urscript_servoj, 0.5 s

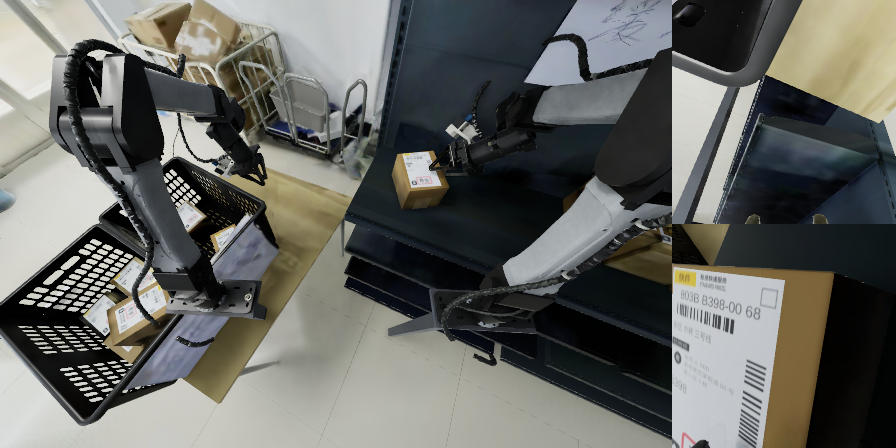R joints -9 105 69 -49 -41 -19, 351 -253 87, 15 64 -76, 25 -76 -59, 64. L joints 1 118 81 -59 18 -86, 351 263 31, -10 -31 -94, 100 -4 -9, 25. Camera -84 -4 552, 48 5 -88, 5 -100 -3
servoj([-0.1501, 1.8385, 1.2027, -0.8590, -0.7089, -0.3235]) # right
rq_move(81) # right
servoj([0.0122, 2.0634, 1.4096, -1.0252, 0.3211, -1.5071]) # left
rq_move(188) # left

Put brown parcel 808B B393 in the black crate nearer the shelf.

servoj([-0.1479, 1.8385, 1.2049, -0.8590, -0.7089, -0.3238]) # right
servoj([-0.3186, 2.1832, 1.6821, -1.0828, 0.5549, -1.3612]) # left
rq_move(132) # left
